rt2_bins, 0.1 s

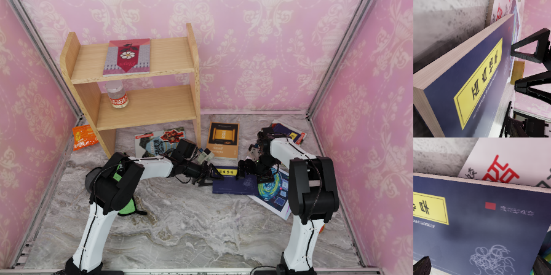R 350 -220 36, -1 34 -94, 1 -94 -34, 89. L 349 -102 30, -16 -89 -43, -8 -42 90, 49. Camera -121 -53 877, 63 0 -78, 0 -100 0

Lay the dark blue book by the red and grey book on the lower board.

0 128 128 131 128 128 128 7 128 132 128 127 129 127 175
